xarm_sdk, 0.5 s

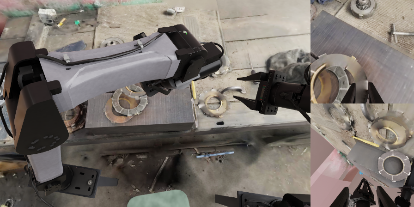R 293 -173 152, 43 66 -62, -84 6 -53, 46. L 308 85 139, 42 46 -78, 69 -72 -6, 20. Camera 24 2 597, 40 11 -91, 14 -99 -5
right.set_servo_cartesian([292.9, -172.5, 152.3, -139.3, 35.5, -67.4])
right.set_gripper_position(422)
left.set_servo_cartesian([308.1, 85.3, 139.3, -175.5, -38.4, 40.8])
left.set_gripper_position(187)

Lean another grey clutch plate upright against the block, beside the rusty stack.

right.set_servo_cartesian([292.8, -172.4, 152.2, -139.3, 35.5, -67.4])
right.set_gripper_position(423)
left.set_servo_cartesian([310.2, 87.5, 147.3, -176.7, -39.4, 41.6])
left.set_gripper_position(132)
